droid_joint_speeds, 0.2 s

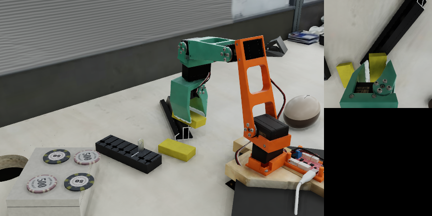R joints 48 13 -10 76 -63, 131 -145 44, 3 -6 -100, -50 -87 4, 28. Camera 20 499 352, 22 -88 -42, -97 -24 -1

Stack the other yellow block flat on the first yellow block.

[0.01, -0.01, -0.02, 0.02, 0.00, 0.99]
